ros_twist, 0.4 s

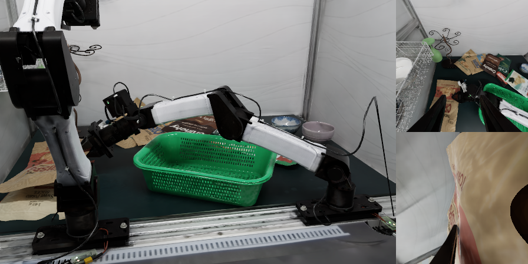R 308 350 84, 3 89 -46, 12 -46 -88, 12. L 269 296 443, 85 -4 -52, -4 -100 1, 56. Camera -674 168 507, 92 -16 -36, -17 -98 0

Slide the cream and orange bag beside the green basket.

right_twist: {linear: {x: -0.001, y: 0.001, z: 0.001}, angular: {x: 0.00, y: 0.00, z: 0.00}}
right_gripper: {position: 0.009}
left_twist: {linear: {x: 0.000, y: 0.001, z: 0.000}, angular: {x: 0.00, y: 0.00, z: 0.00}}
left_gripper: {position: 0.056}
